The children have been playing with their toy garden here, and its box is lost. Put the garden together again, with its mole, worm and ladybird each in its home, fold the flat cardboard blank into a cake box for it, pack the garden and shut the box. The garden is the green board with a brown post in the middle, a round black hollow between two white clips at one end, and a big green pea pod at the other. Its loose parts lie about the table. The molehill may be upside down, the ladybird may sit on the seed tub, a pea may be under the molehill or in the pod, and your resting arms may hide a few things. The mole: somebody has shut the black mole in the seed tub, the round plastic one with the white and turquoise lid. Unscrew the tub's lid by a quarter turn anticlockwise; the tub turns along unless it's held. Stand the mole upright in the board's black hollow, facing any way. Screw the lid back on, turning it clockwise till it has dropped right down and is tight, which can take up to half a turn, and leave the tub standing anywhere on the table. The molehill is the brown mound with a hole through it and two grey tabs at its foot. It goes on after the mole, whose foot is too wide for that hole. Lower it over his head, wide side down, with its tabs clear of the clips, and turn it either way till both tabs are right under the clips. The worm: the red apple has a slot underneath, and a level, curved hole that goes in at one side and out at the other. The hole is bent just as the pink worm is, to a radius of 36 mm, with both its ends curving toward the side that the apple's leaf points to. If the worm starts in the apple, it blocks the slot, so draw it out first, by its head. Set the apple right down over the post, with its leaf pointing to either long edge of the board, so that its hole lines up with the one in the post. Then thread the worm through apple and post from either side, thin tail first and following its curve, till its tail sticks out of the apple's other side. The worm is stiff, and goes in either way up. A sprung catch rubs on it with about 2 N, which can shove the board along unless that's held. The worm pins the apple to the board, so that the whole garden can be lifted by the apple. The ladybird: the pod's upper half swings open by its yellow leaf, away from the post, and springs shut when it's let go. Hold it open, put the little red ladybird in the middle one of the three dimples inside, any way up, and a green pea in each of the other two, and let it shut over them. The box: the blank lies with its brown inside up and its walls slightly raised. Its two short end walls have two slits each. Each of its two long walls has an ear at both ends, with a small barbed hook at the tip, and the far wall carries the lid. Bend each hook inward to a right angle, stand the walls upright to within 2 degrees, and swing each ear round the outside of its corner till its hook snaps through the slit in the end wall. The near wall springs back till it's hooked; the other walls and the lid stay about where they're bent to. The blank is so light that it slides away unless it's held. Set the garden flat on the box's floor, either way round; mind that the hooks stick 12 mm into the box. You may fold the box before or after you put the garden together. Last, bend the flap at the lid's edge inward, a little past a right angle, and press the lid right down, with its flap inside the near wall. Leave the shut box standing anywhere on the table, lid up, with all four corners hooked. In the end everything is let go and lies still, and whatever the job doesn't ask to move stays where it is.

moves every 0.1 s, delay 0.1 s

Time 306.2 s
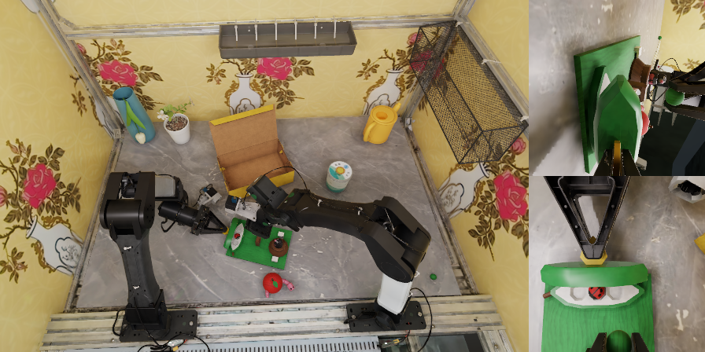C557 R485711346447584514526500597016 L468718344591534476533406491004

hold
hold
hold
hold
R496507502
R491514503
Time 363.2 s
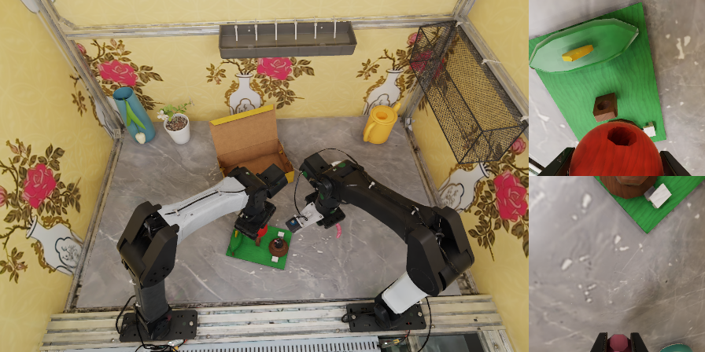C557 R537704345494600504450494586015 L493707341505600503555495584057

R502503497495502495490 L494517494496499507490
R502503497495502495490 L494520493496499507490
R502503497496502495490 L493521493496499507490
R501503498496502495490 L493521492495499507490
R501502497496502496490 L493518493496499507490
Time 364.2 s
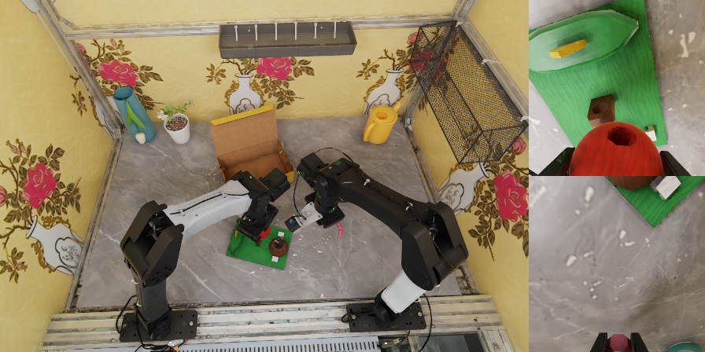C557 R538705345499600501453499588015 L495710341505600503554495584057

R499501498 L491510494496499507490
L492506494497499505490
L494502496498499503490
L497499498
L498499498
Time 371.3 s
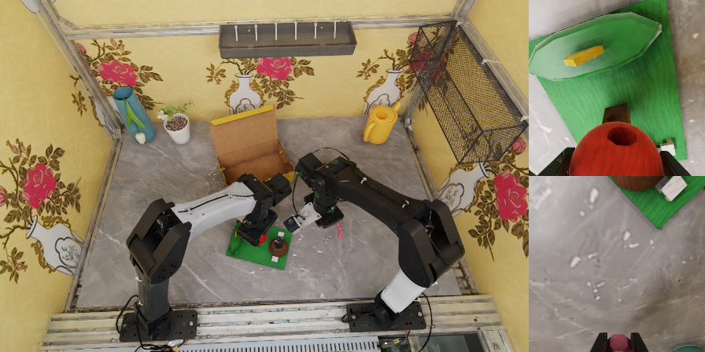C557 R538705345500600499453501588015 L493714338499600499556501583057

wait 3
L500502500
L500505500
L500509500
L502510502
L503515502
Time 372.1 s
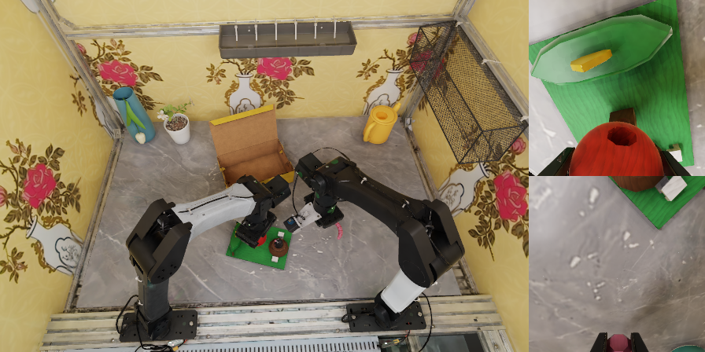C557 R538705345500600499453501588015 L492715337498600498556502583057

L503519502
L503522502
L502525502
L502528502
L502530502
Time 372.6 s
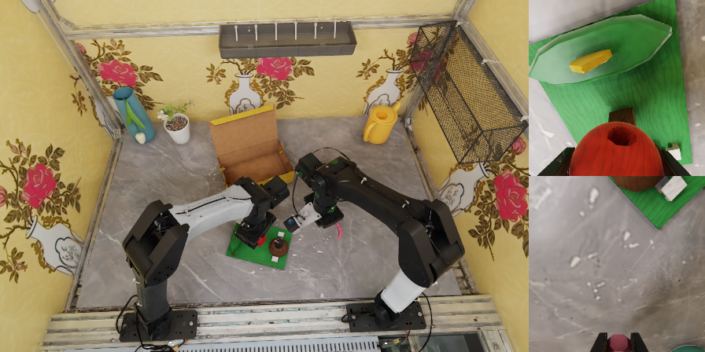C557 R538705345500600499453501588015 L492715337500600500556500583057

L502533501
L502536501
L502535502
L502535502
L502535501
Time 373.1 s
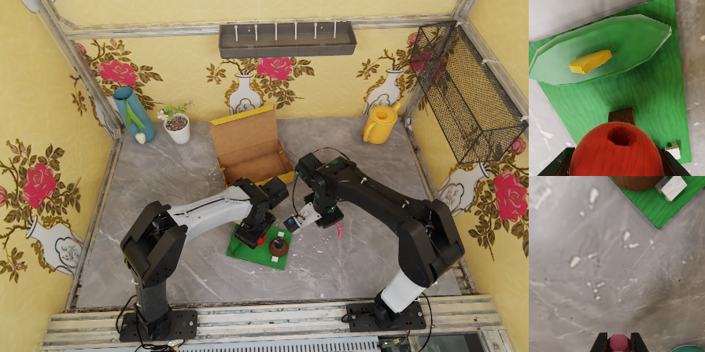C557 R538705345500600499453501588015 L492715337501600501556499583057

L502535501
L502535501
L502535502
L502535502498500502490
L502535502
L502535501498500502490
L503535501498500502490
L503535501498500503490
L502535501498500503490
L502535502498500503490
L500500500500500500490
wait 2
L501502501
L503498502499500501490
L504494504498500503490
L504494504498500503490
L503496503
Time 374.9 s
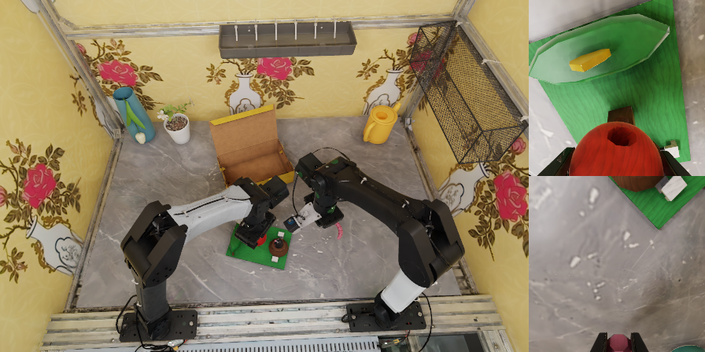C557 R538705345500600499453501588015 L493714338501600501556499583057

hold
hold
hold
hold
L501501502
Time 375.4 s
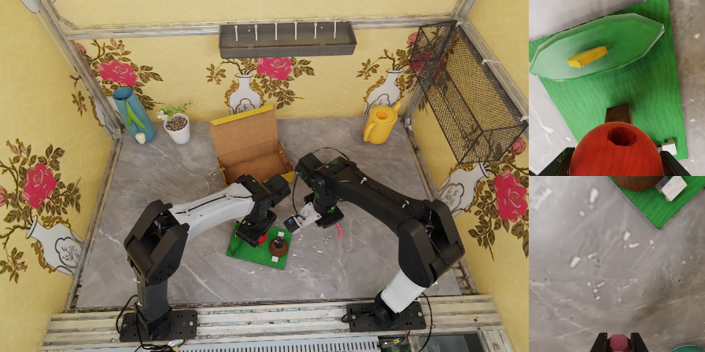C557 R538705345500600499453501588015 L493713338500600499556501583057

L501500502
hold
hold
hold
hold
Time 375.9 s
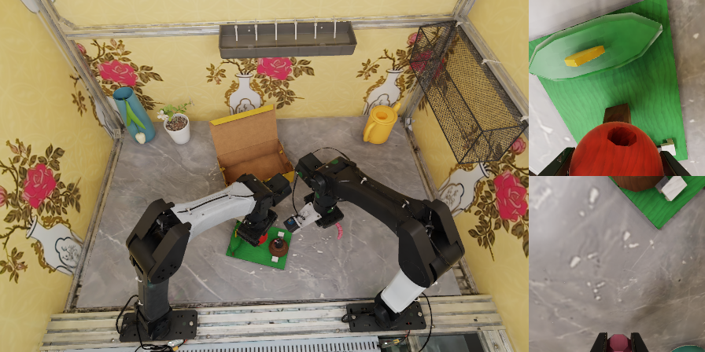C557 R538705345500600499453501588015 L493714338499600499556501583057

hold
L501504500
L501507500
L501511500
L501513500
L500517500
L499520499
L500520499
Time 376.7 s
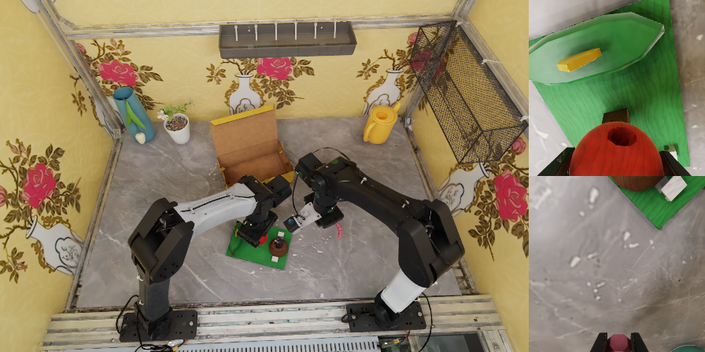C557 R538705345500600499453501588015 L493716338498600499556502583057

L501515500
L501513500
L501512500
L500514499
L500515499
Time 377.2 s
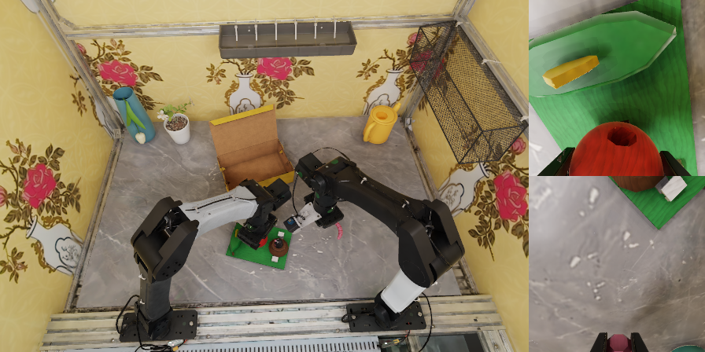C557 R538705345500600499453501588015 L493720338498600499556502583057

L500514499
L501511499
L500508499
L500506499
L500506499
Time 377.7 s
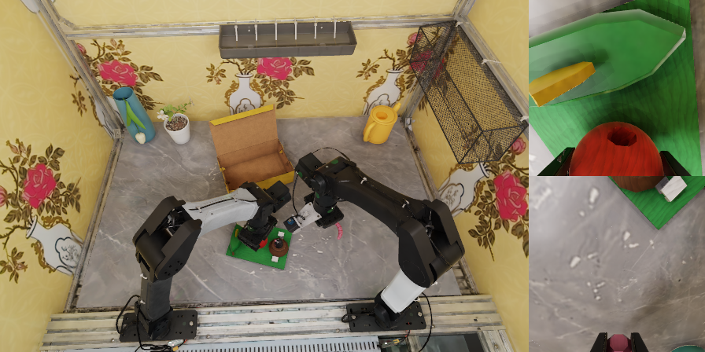C557 R538705345500600499453501588015 L493723338498600499556502583057

L500506499
L500506499
L500504499
L500502499
L500502499
L500502499
L500502499
L500502499
L500502499
L500502499
L500502499
L500502499
L500502499
L500502499500500499514
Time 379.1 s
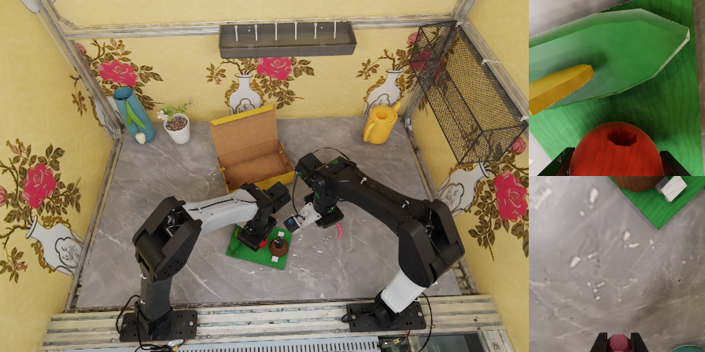C557 R538705345500600499453501588015 L493724338499600499556501583057

L500502499500500499509
L501501499500500499506
L502497501
L502496501
L502496500
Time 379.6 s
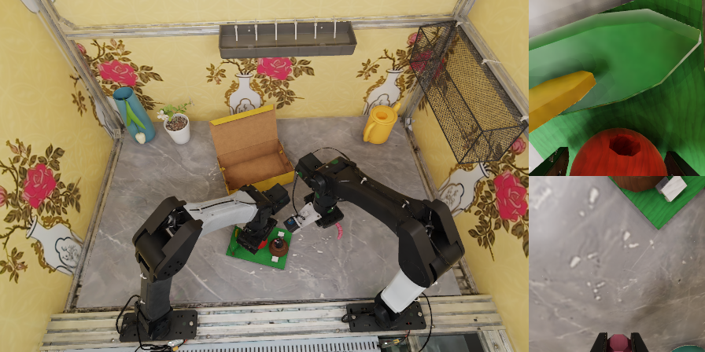C557 R538705345500600499453501588015 L493725338499600500556501583066

L501496500
L501496500
L501496500
L501482500
L499469500
L496457498501501501500
L492451495503503501500
L485460490507509503500
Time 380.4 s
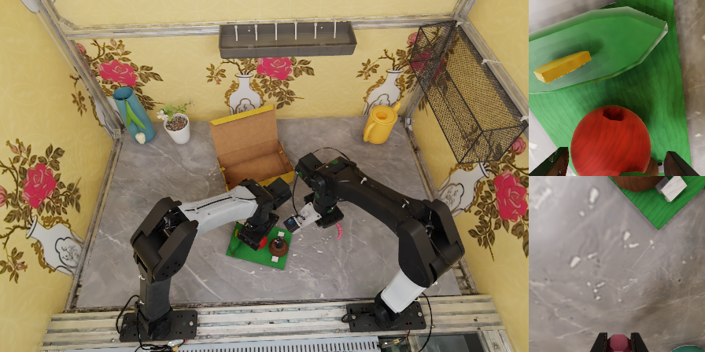C557 R538705345500600499453501588015 L494716339501600501556499583066

L479472486512515506500
L475485484515518508500
L473494485516519510500
L478496491518519509500
L484495496520520507500
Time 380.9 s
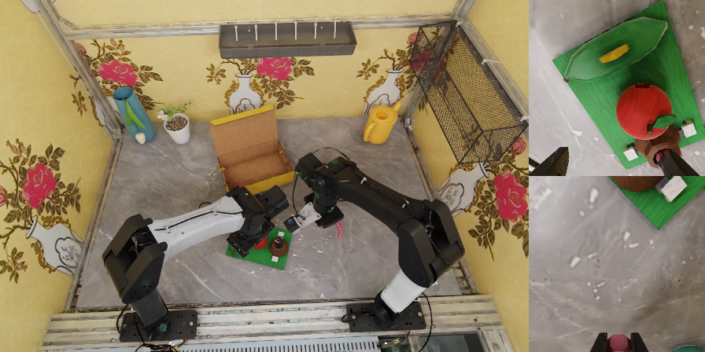C557 R538705345500600499453501588015 L488708331496599512571494570066

L491494498522520506500
L496493499522520505500
L503492500522520505500
L507492500522519505500
L511492501523519505492
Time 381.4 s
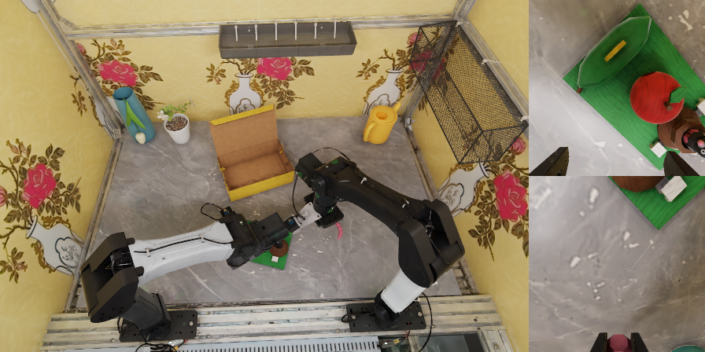C557 R538705345500600499453501588015 L486707325495594533588488546066

L512492500523518505492
L513491501523518504484
L514490501523518504484
R488500504 L514489501523518504484
R475500508500501500490 L515488500523518504490
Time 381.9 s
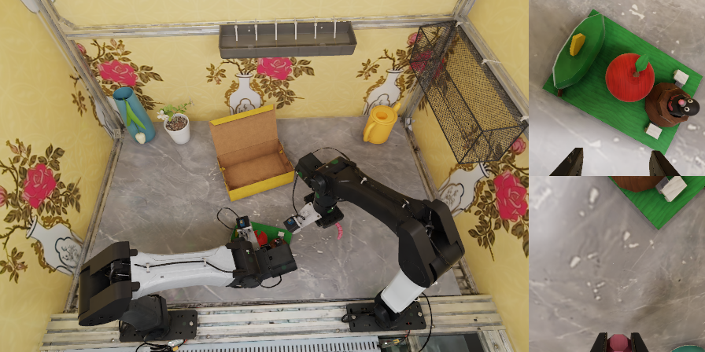C557 R538705345500600499453501588015 L492706321500585553598488518043

R462500511 L514488501521516503495
R458500511500502499490 L513488502520515502500
R461499510500504499490 L511488503518513501500
R462499509500504498490 L511489502518512501500
R463500509500505498490 L512489501518512501500
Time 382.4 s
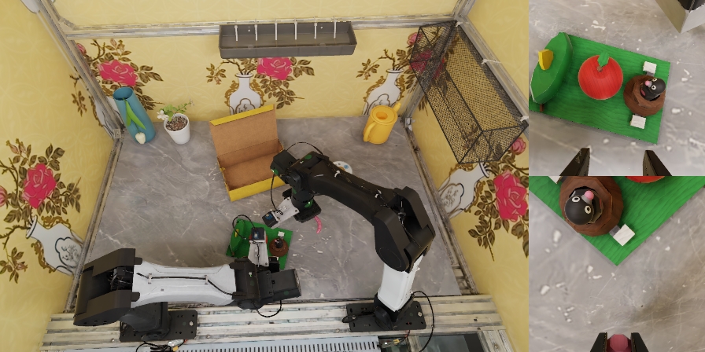C557 R522706350500600500451500587015 L497705318509574566600494494037

R463500509500504498490 L512490501517512500500
R463501508499504497490 L511498501517512500500
R464502507499504497490 L511505501516511500500
R468502505499504497490 L511508501515510499500
R474505501498504497490 L511511503512506498500
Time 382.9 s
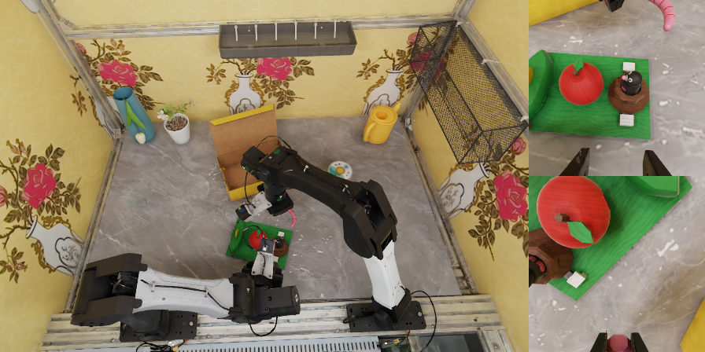C557 R504706355500600502453498588015 L501707315518565574597500476037

R480505499498503497490 L508515505509502498500
R484506498498503497490 L505516506507500498500
R488505497499502497490 L503512505505499497500
R490505496499502497490 L502506505505499497500
R492505496 L502503505505499497500
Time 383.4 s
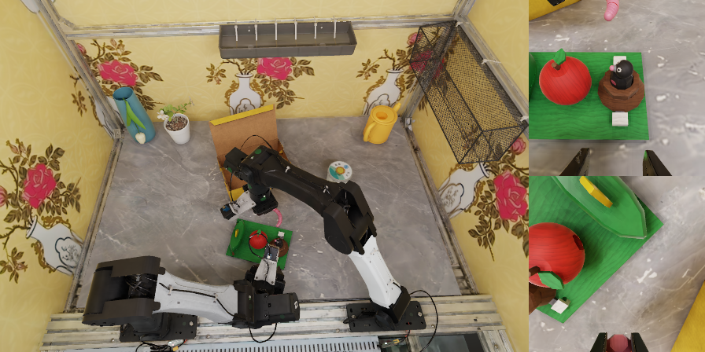C557 R495708356501600501455499589015 L503713315521562576596502471037

R492505497 L500503504505499498500
R493506498 L498504504505499499500
R493506498 L498504504505499499500
R493505498 L498503504504499499500
R493505497 L498503505504499499500
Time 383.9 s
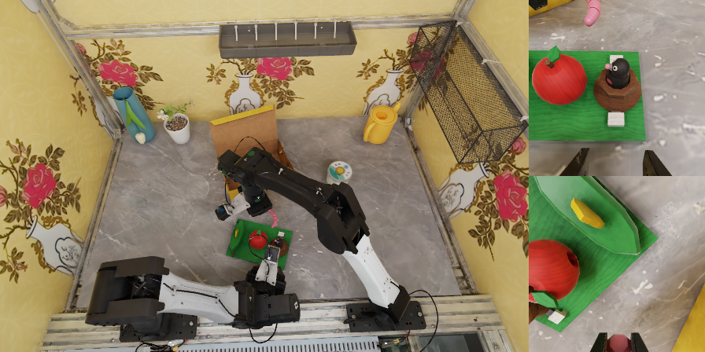C557 R491709356501600501455500589015 L503714315522561576596501471037

R496504497 L498502504504499499500
R499503497 L497502504504499499500
R500502498 L497501504504499500500
R500502498 L497501504504498500500
R500502499 L498501504504499500500
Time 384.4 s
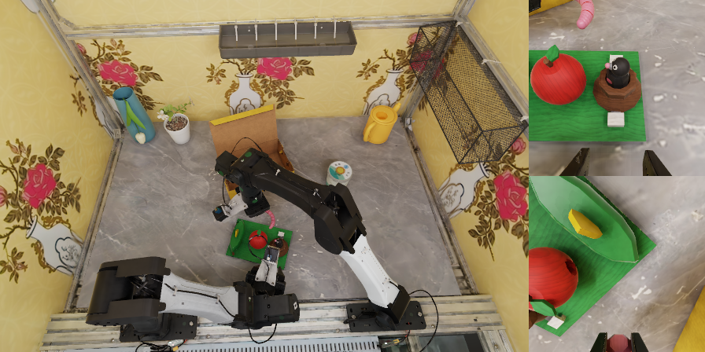C557 R490709356502600501455500589015 L503715315523560576596501471037

R500503498 L499500503503499499500
R500503498 L499499502
R500502498 L501498501
hold
hold
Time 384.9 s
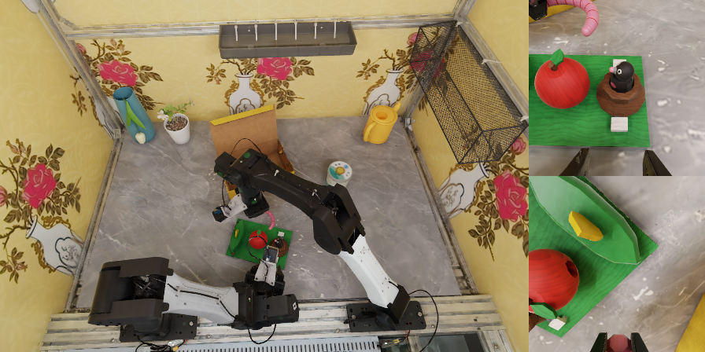C557 R490710355503600501456501590015 L503715316522558579596501472037

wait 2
R500510499500499501490 L502506504
R500519498500498502490 L504512509
R500525498 L505518512
R497519500501499504490 L505520513
R492509504503500507490 L506515511
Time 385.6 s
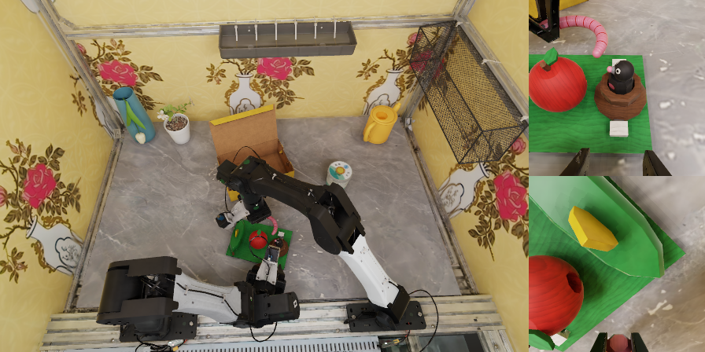C557 R492718353506600498456505590015 L503718318521557579596503472037

R492505504503500507490 L508511508
R493503503502501506490 L508510506498501498500
R494500503502501506490 L507511506497501498500
R495499502502501505490 L505512505497501499500
R496499501501501504490 L505510504497500499500
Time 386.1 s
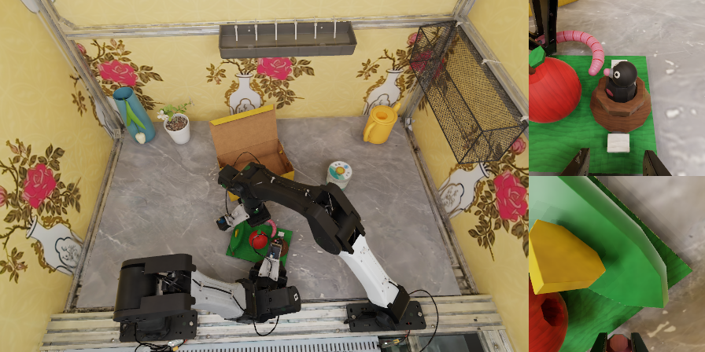C557 R491723354504600499456502590015 L505722322521556580596503473037

R496496501501501504490 L504510504497501499500
R496495501501501504490 L505510504497501499500
R497495500500501504490 L504508504497501498500
R498495500500500504490 L503506502497501499500
R498495500500500503490 L503505500497501499500
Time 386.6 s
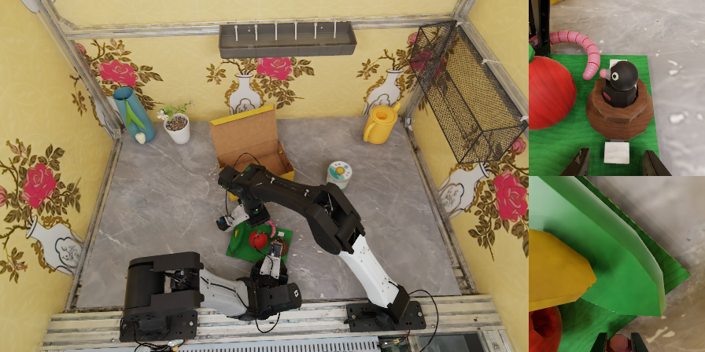C557 R491724354503600500457501590015 L506724323521556580596503473037

R498494499500500503490 L502505500497501499463
R498493500500500503490 L502505500497500499463
R498493500500500503490 L502505500497500499483
R499492501 L502505500497500499483
R499493502 L502505500497500499483
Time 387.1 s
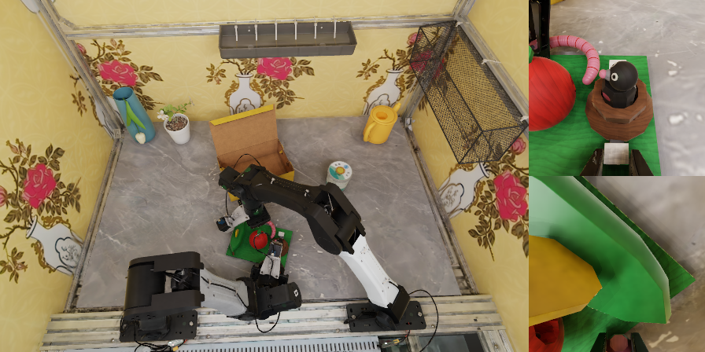C557 R490724354502600499457501590015 L506724324521556580596503473018

R499495501 L502504499497501500490
L501504499
L501504498
L501504498
L501504498
L501503497
L500503497
L500503497
L500503497
L500503497
L500503497
L500503497
L500503497
L500503497
L500503497
L500503497
L500503497
L500503497
L500503497
R503501504500507500490 L500503497
R506500507499513499490 L500503497
R506500507499518499490 L500503497
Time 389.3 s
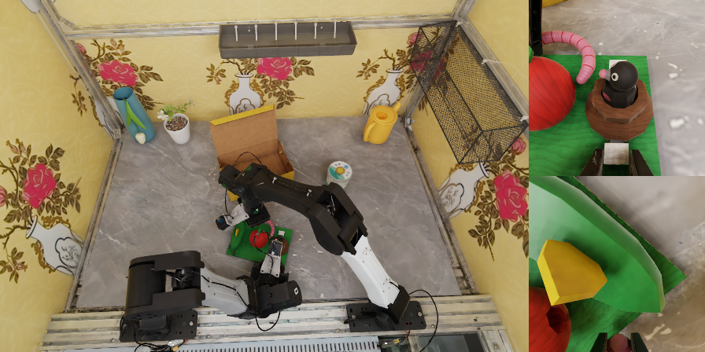C557 R490723354500600500458500591015 L506724324521556580596502473018

R507500506499522499490 L500503497
R505500505500524500490 L500503497
R504500503500524500490 L500503497
R503500501500525500490 L500503497
R503499502500525500490 L500503497
